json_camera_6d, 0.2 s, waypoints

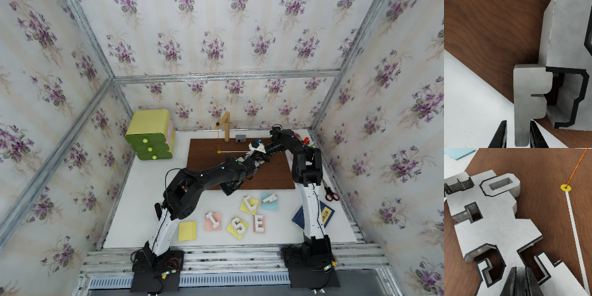R 164 58 1007, -81 43 40, -10 -77 63, 8. L 31 205 910, -15 47 87, 75 -52 41, 23. Camera 866, -2 -64 -77
{"right": {"position": [0.164, 0.058, 1.007], "rotation": [-0.578, -0.469, -0.668, -0.105, -0.769, 0.631], "gripper": 0.008}, "left": {"position": [0.031, 0.205, 0.910], "rotation": [-0.646, -0.712, 0.276, 0.749, -0.521, 0.408], "gripper": 0.023}}

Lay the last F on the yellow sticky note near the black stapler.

{"right": {"position": [0.164, 0.063, 1.009], "rotation": [-0.600, -0.463, -0.653, -0.108, -0.761, 0.640], "gripper": 0.008}, "left": {"position": [0.031, 0.205, 0.911], "rotation": [-0.648, -0.711, 0.275, 0.747, -0.522, 0.411], "gripper": 0.004}}
